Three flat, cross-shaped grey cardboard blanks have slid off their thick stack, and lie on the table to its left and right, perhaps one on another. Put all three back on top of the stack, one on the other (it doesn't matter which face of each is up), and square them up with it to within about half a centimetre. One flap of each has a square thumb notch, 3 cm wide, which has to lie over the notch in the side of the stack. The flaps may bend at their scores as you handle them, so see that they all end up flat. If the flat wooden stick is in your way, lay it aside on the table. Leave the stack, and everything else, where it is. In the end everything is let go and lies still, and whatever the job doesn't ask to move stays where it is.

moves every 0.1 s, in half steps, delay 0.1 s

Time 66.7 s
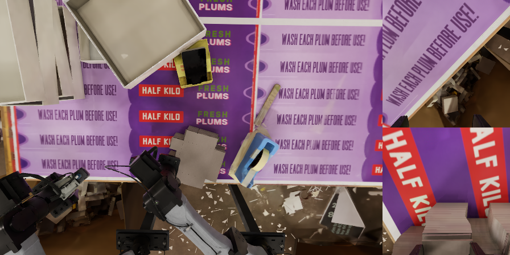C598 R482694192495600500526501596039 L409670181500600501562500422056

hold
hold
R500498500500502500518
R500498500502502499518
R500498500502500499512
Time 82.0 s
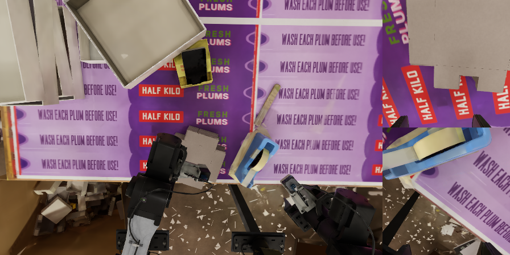C598 R577660182491599511576500566060 L490668205520598508474513404061

L494428413496508460523
L499460442495508471511
L502492470493506482500
L502520490488504492500
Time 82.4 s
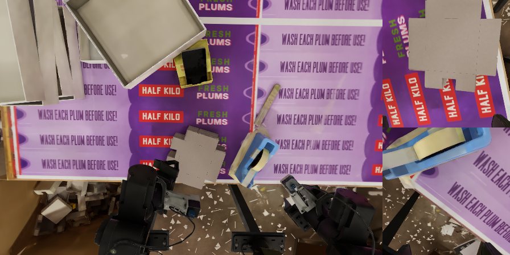C598 R577660182491599511576500566060 L490654194537592511474522406089

L498532494486502496500
L495532497487502497500
L493532498487502500500
L494526499490500500500
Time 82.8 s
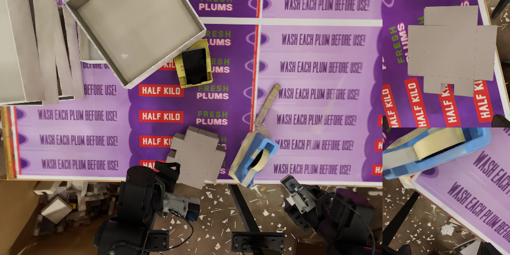C598 R577660182491599511576500566060 L490654192539591509474521406089

L498522501493500501500
L498520501493500501500
L498512504
L498506504
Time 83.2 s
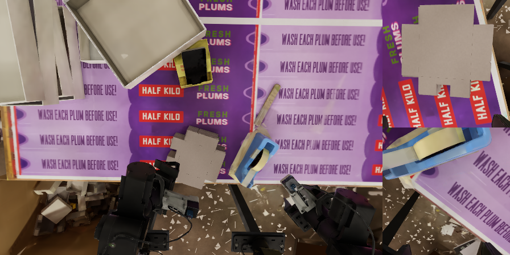C598 R577660182491599511576500566060 L490657192539592506473518405089

hold
hold
hold
hold
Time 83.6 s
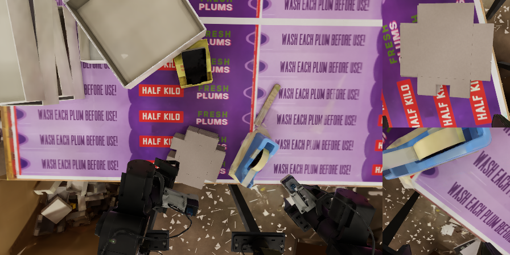C598 R577660182491599511576500566060 L489657193539592505473517405089

hold
hold
hold
hold
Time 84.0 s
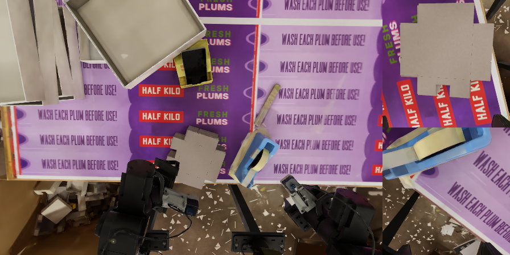C598 R577660182491599511576500566060 L489657193539592505473517405089

hold
hold
hold
hold
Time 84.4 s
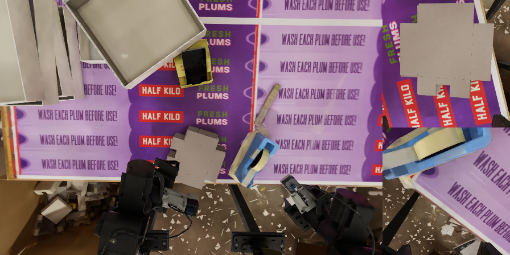C598 R577660182491599511576500566060 L489657193539592505473517405089

hold
hold
hold
hold
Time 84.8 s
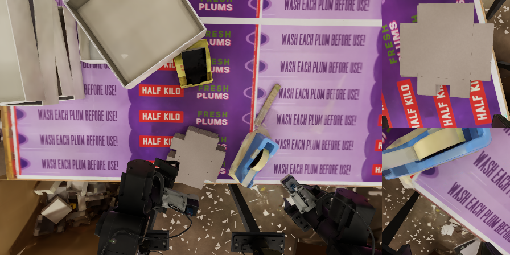C598 R577660182491599511576500566060 L489657193539592505473517405089

done
